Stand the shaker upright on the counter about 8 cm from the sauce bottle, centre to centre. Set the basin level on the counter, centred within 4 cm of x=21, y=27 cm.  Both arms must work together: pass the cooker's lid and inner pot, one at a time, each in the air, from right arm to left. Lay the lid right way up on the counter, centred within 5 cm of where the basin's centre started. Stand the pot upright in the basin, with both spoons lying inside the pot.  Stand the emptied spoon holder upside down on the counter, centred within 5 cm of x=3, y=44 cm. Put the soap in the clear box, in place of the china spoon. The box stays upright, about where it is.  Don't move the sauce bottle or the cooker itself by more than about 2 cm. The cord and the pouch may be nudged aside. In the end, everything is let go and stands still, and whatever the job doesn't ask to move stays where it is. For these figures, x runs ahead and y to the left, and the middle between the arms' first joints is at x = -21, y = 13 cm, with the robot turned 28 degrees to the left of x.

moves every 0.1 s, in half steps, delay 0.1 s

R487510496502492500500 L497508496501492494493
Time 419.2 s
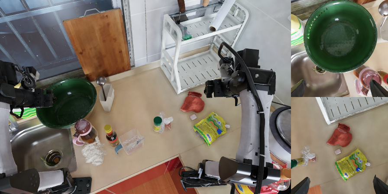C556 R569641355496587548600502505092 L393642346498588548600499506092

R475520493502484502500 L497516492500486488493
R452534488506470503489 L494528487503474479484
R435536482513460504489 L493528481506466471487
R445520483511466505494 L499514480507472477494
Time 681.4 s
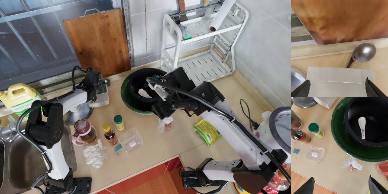C556 R511647343460583539571500571078 L422699405482571568597501524079

L505508520
L505510520
L505510520
L506508515
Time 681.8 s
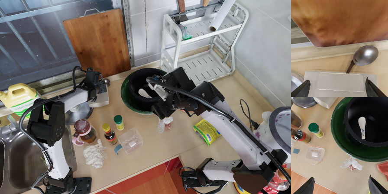C556 R511647343460583539571500571078 L421701407482571568597501524079

L506502511
L507502507
L507502507
L507502507
L507502507
L507502507
L505502505
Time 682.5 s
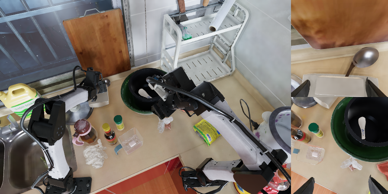C556 R511647343460583539571500571078 L421701408483571568597501524079

L504502503
hold
hold
hold
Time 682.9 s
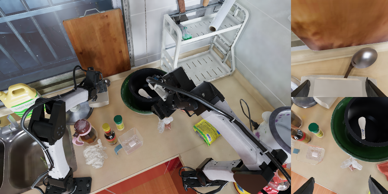C556 R511647343460583539571500571078 L422701409483571569597501522079

hold
L502502500500498500492
L502502500500498500492
L500502500500498500484
L500502498500498500484
L500502498498498500484
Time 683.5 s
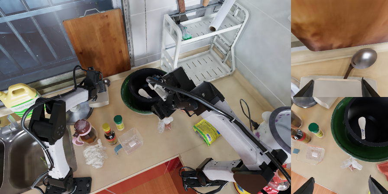C556 R511647343460583539571500571078 L422701409484571569597501522060

L500502498498498500484
L500502498500498500492
L499502496500498500492
L499502496498498500492
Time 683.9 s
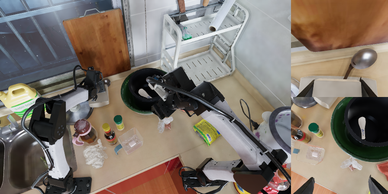C556 R511647343460583539571500571078 L422701409484571569597501522060

L499502496
hold
hold
hold
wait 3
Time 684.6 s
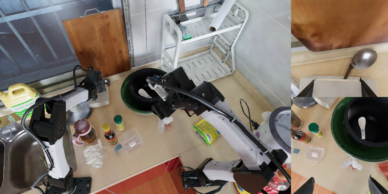C556 R511647343460583539571500571078 L422701409484571569597501522060

R494500501504492499500 L501488492508500503490
R488498502510486499500 L502476488517500504490
R478496503520474497500 L502464482523500507490
R472500500526466495500 L498456472525498509490
